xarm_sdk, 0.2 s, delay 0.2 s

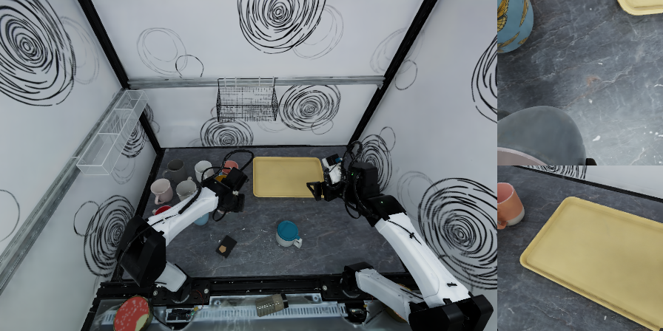R 304 -207 263, 74 39 -55, 42 -90 -8, 95. L 281 112 136, 33 -16 -93, -16 -98 11, 11. Camera -131 69 875, 65 -2 -76, -3 -100 0
right.set_servo_cartesian([303.7, -207.0, 263.1, -171.9, -56.3, 18.1])
right.set_gripper_position(849)
left.set_servo_cartesian([281.2, 111.6, 135.9, 173.6, -20.7, -7.2])
left.set_gripper_position(95)

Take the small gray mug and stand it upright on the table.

right.set_servo_cartesian([292.3, -215.9, 247.1, -179.4, -53.9, 24.5])
left.set_servo_cartesian([288.8, 115.5, 101.1, 179.9, -16.6, -8.3])
left.set_gripper_position(0)
